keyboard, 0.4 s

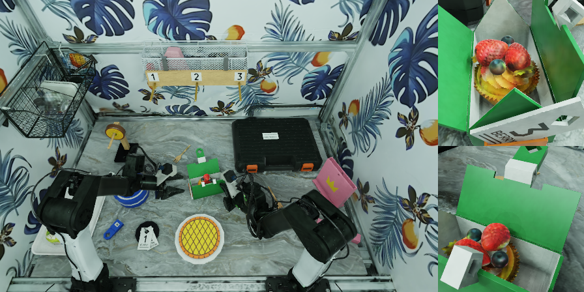R 13 814 460, -61 34 72, 76 0 65, 0. L -151 829 478, 90 39 16, 17 2 -99, 56. Camera 898, 0 78 63, 100 0 0

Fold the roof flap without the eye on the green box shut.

R> a3 f3 w11 i1
